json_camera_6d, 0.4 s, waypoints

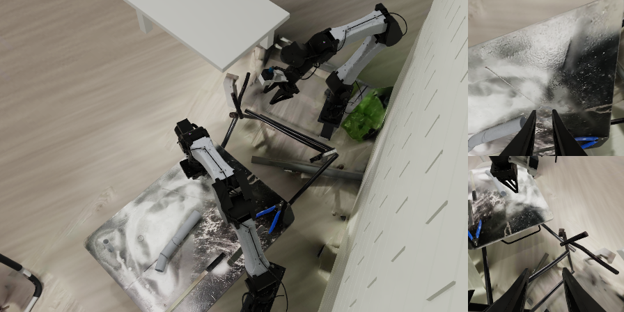R 123 -205 1633, -64 59 49, -38 -80 46, 49. L -118 63 1611, -2 46 89, 87 -42 24, 25. Camera 1506, 0 -50 -87
{"right": {"position": [0.123, -0.205, 1.633], "rotation": [-0.667, -0.105, -0.737, -0.384, -0.800, 0.461], "gripper": 0.049}, "left": {"position": [-0.118, 0.063, 1.611], "rotation": [-0.485, -0.782, 0.392, 0.874, -0.421, 0.242], "gripper": 0.025}}

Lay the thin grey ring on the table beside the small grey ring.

{"right": {"position": [0.123, -0.205, 1.633], "rotation": [-0.667, -0.105, -0.738, -0.383, -0.801, 0.460], "gripper": 0.050}, "left": {"position": [-0.255, 0.139, 1.560], "rotation": [-0.757, -0.596, 0.269, 0.652, -0.656, 0.381], "gripper": 0.000}}
